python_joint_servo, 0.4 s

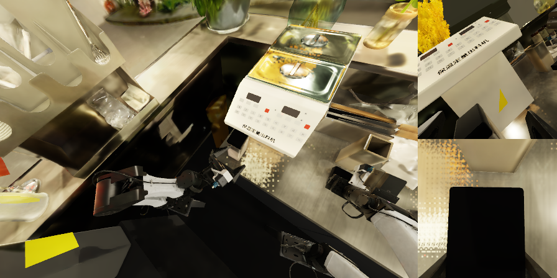R joints -18 78 35 -19 -1 1, 286 -397 49, 45 -11 -89, -31 -95 -3, 76. L joints -54 82 11 84 -10 39, 233 39 233, 71 -67 22, -46 -67 -58, 94. Camera 62 4 734, 39 28 -88, 31 -94 -16
right.servo_j([-0.314, 1.367, 0.613, -0.337, -0.023, 0.017])
right.gripper.move(0.076)
left.servo_j([-0.947, 1.439, 0.200, 1.463, -0.183, 0.679])
left.gripper.move(0.094)

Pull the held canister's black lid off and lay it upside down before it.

right.servo_j([-0.333, 1.454, 0.560, -0.178, -0.004, -0.005])
right.gripper.move(0.035)
left.servo_j([-1.009, 1.527, 0.178, 1.466, -0.441, 0.396])
left.gripper.move(0.095)
